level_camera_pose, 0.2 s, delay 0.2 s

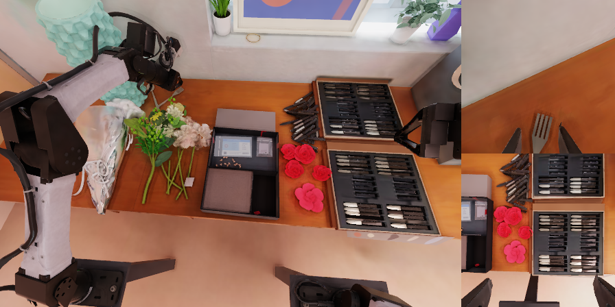R 296 272 151, 2 89 45, 100 2 -7, 92. L -208 520 534, 27 80 54, 87 4 -50, 31. Camera 572, -3 90 43, 100 3 0
R574568288502589545600502493092 L448630383527580554587504450031

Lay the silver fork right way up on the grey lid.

L449631384537577551578504438032
